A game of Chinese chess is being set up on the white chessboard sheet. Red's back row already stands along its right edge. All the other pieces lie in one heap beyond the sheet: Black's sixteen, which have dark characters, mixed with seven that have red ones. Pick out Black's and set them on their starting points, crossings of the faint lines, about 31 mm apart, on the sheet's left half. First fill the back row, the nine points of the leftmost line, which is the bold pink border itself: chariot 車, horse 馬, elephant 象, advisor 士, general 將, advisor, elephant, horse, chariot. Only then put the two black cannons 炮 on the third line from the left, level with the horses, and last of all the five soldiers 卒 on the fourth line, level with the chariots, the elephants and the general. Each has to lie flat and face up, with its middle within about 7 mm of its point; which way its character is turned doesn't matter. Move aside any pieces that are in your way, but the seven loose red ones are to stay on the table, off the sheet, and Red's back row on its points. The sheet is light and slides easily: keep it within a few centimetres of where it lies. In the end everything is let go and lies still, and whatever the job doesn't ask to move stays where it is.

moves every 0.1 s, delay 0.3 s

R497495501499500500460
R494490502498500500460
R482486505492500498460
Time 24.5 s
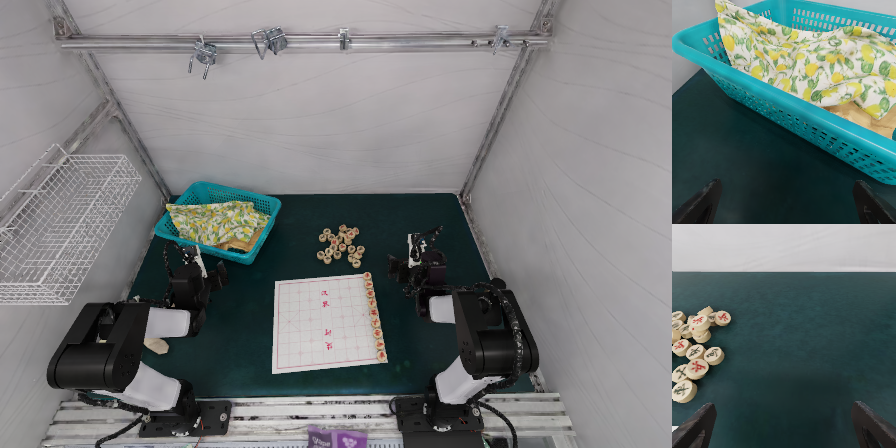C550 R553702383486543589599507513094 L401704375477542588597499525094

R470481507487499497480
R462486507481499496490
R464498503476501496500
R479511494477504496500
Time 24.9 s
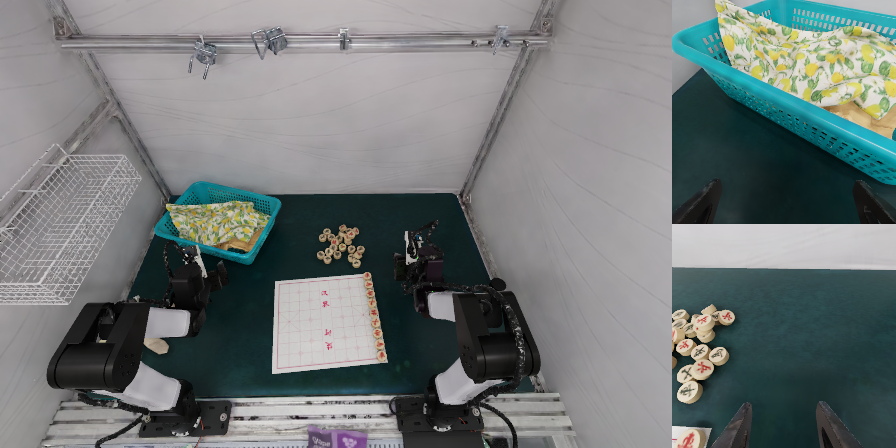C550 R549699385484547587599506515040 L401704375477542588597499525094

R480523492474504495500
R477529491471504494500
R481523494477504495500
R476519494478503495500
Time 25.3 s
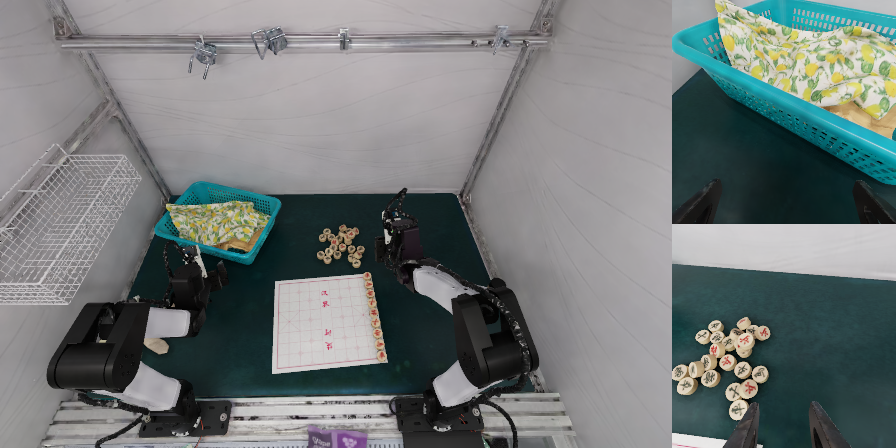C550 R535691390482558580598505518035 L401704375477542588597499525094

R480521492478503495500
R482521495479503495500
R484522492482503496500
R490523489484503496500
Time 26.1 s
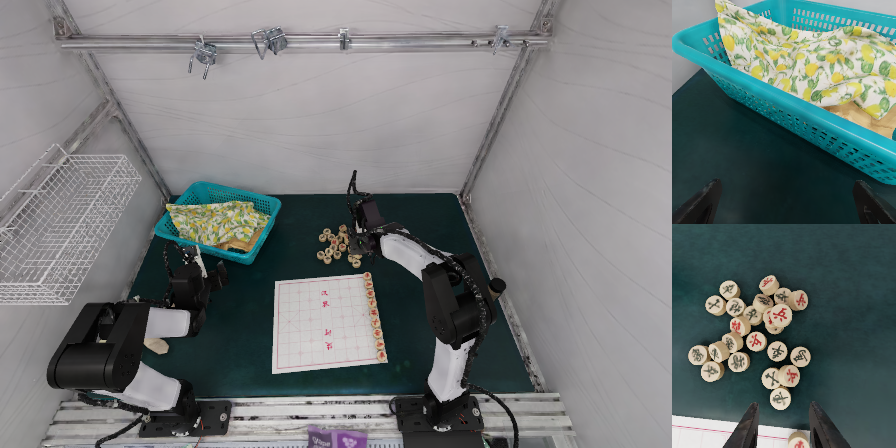C550 R518700392487583554598505517035 L401704375477542588597499525094

R502512494495503498500
R502514494495502498500
R502515495495502498500
R502515495495502498500
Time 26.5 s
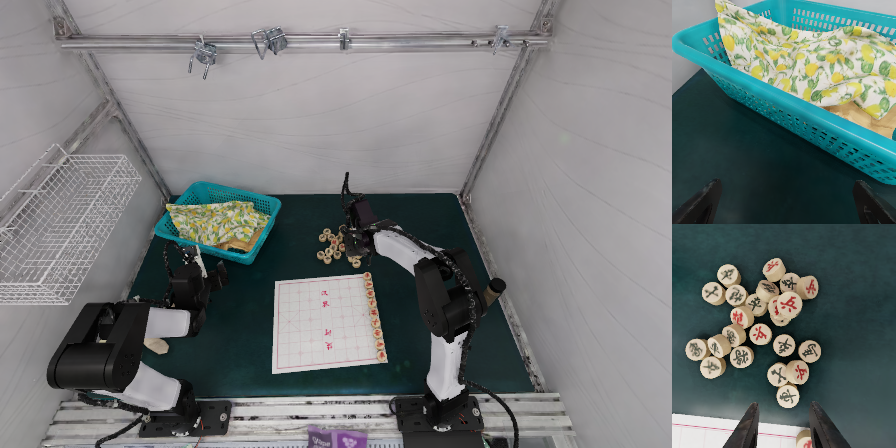C550 R516703391488586549599504517035 L401704375477542588597499525094

R501512495496502498500
R501509495497502498500
R501505496498501498500
R502505496498501498500
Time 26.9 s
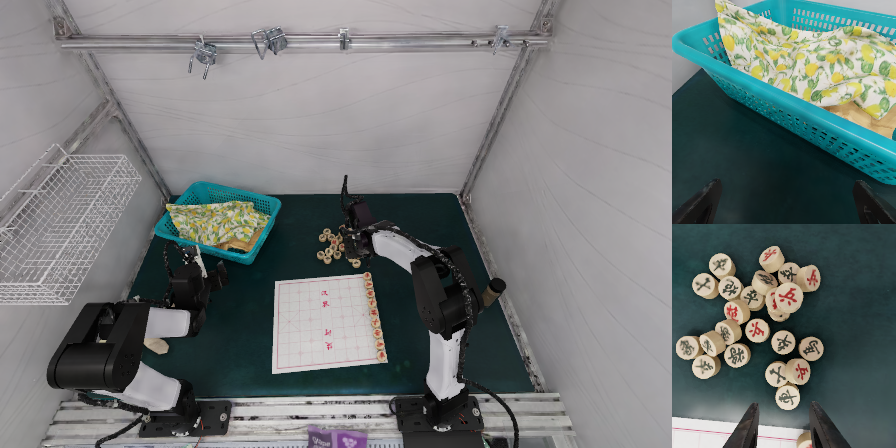C550 R516707391489588546599504516035 L401704375477542588597499525094

R502505496498502498500
R502505496498502498500
R502505496498501499500
R502504497
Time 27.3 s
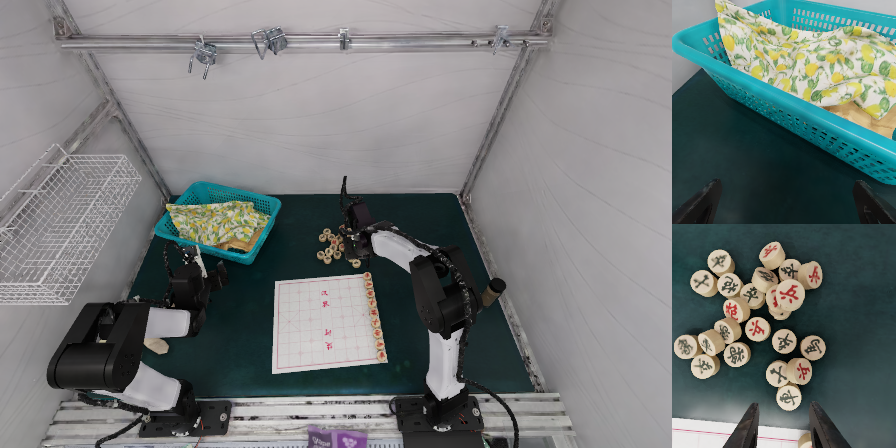C550 R516707390489588546599504516035 L401704375477542588597499525094

R502503498
R502502498
R501502499
R501502499
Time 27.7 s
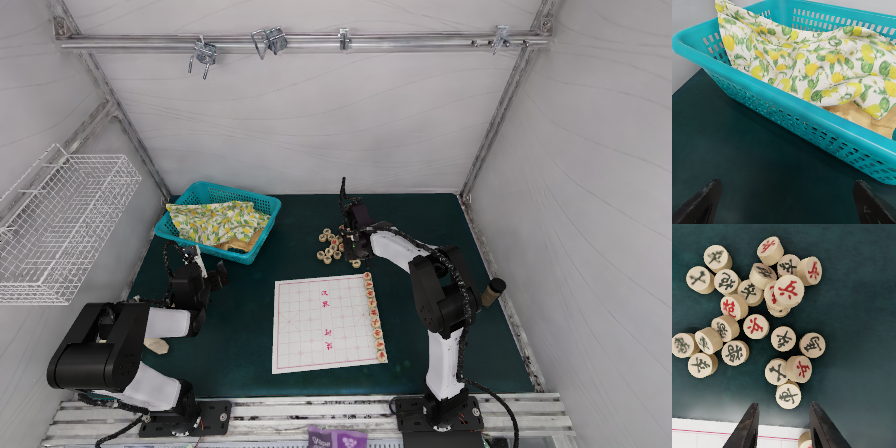C550 R516708390490588546599503515035 L401704375477542588597499525094

R501502499
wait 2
R502505500498501499500
R503509500
R503512500497501498500
R503511500497501499500
R503513500497501498500
R503516499496501498500
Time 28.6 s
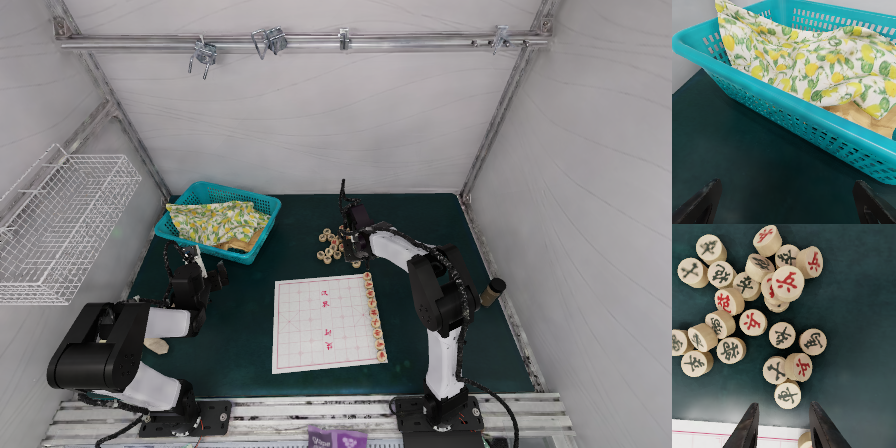C550 R517710389491590544599502515035 L401704375477542588597499525094

R503519499495500498500
R503520498495500498500
R502514499497500498500
R502507501
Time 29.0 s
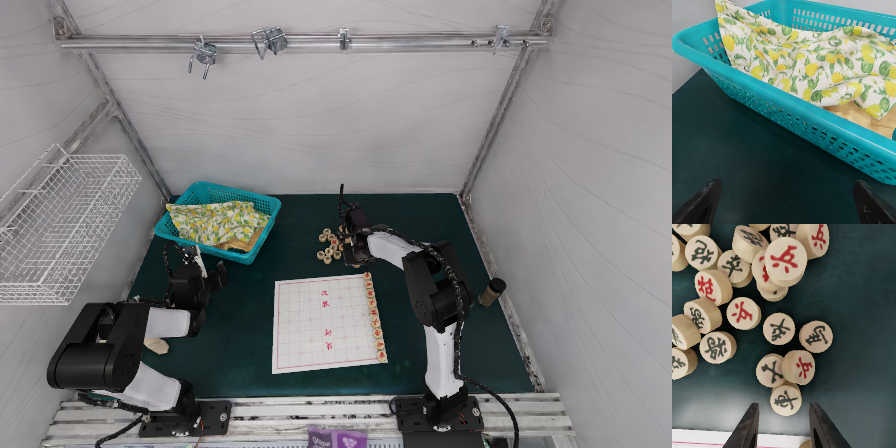C550 R517716388494592539599501514035 L401704375477542588597499525094

R501501502
R501499503
R501499503
R501499503
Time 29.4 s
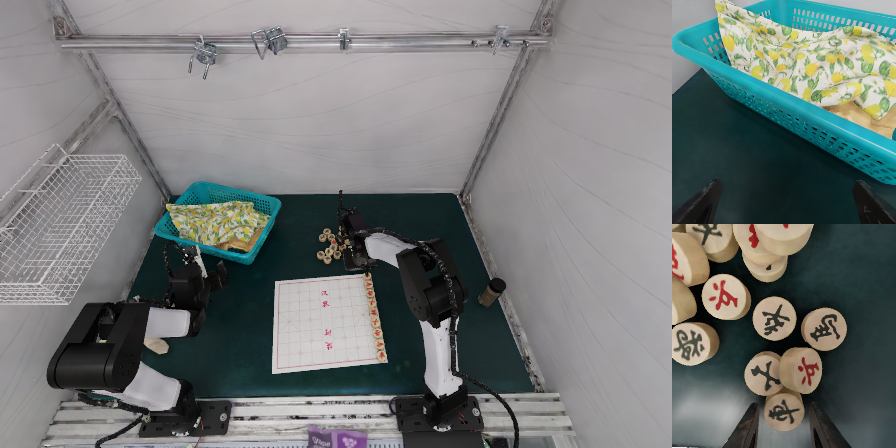C550 R518721387495593535599500514035 L401704375477542588597499525094

R501499503
R501499503
R501499503
R500499502
R500499502500500500485
R500499502500500500485
R500499502500500500492
R500498502500500500495
R500498501500500500495
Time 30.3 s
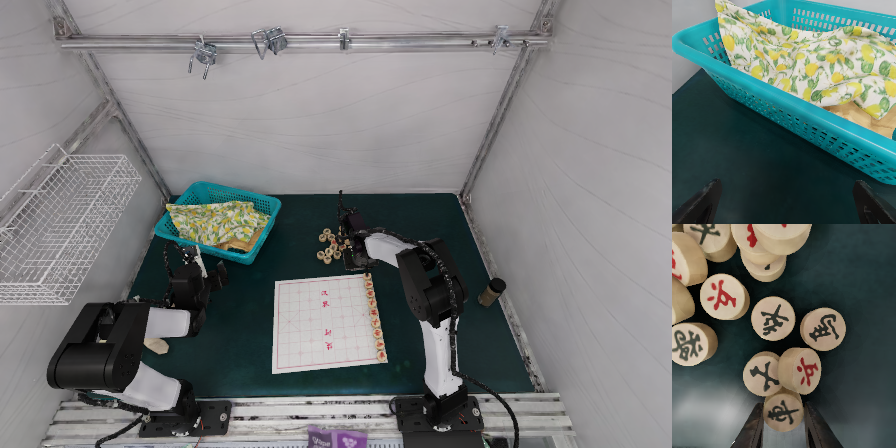C550 R518721387496593535599499514027 L401704375477542588597499525094

R500499500500500500495
R501489498502500501505
R503480497504500502500
R502464499508500504500
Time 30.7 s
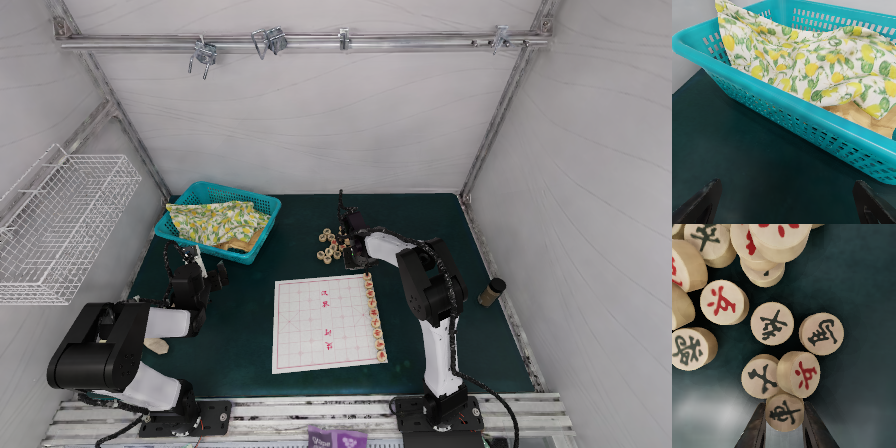C550 R518721388496593536599499514025 L401704375477542588597499525094

R500449502512500505500
R494447500511500505500
R490456495509499504500
R483472480504499502500
R476481468501499502500
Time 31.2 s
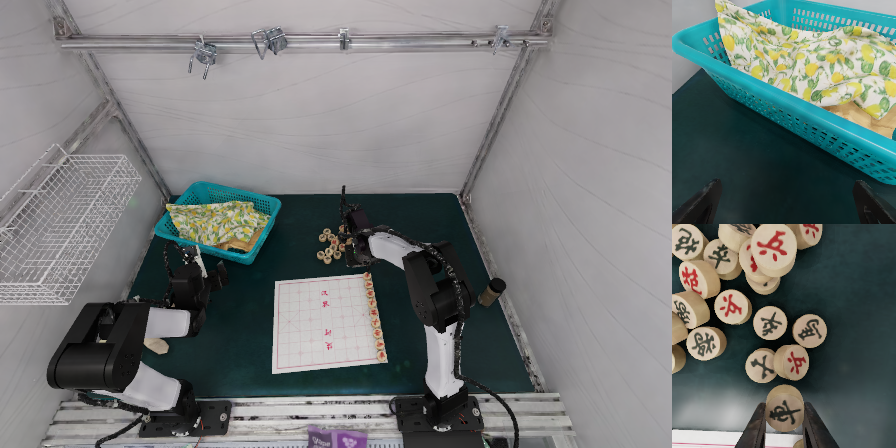C550 R518711389493590543599502513025 L401704375477542588597499525094

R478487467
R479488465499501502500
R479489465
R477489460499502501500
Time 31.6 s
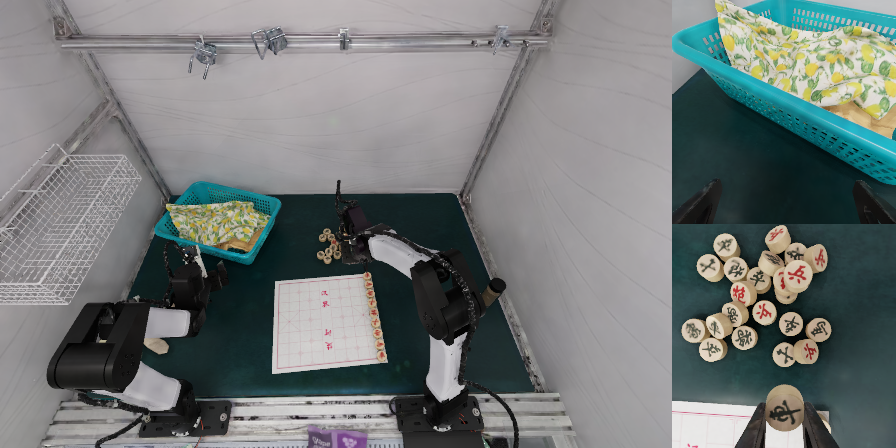C550 R513706384491589545599502516024 L401704375477542588597499525094

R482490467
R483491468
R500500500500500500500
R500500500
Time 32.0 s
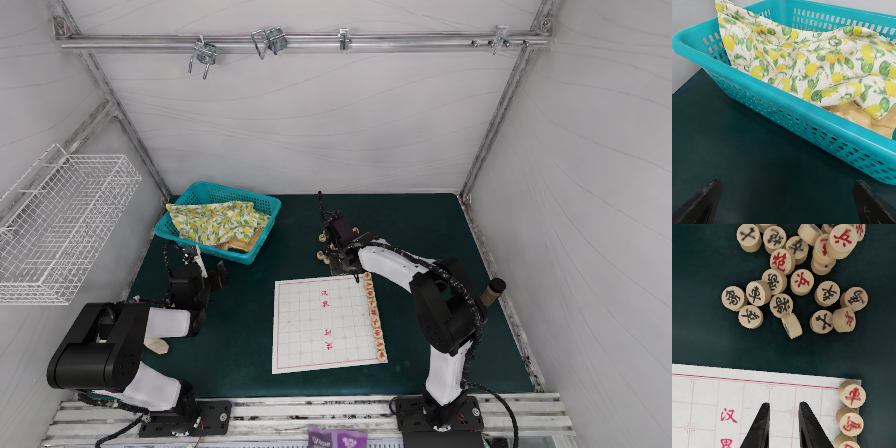C550 R503705373489590543598503518020 L401704375477542588597499525094

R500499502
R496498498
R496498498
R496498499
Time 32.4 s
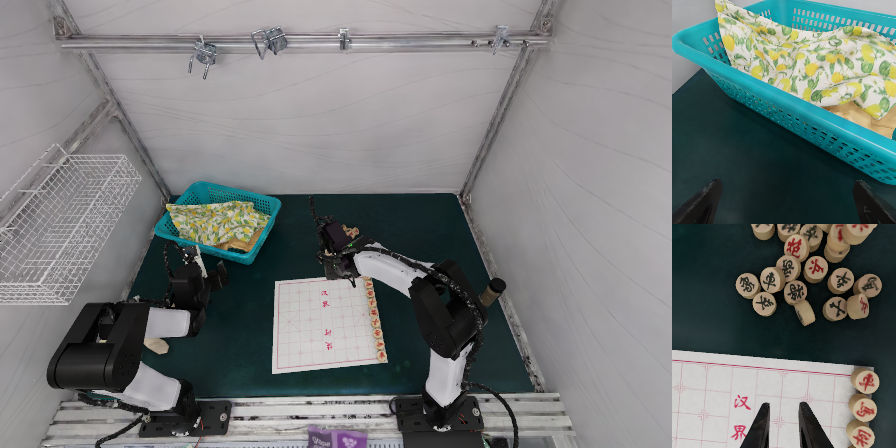C550 R503705371490590543599503516020 L401704375477542588597499525094

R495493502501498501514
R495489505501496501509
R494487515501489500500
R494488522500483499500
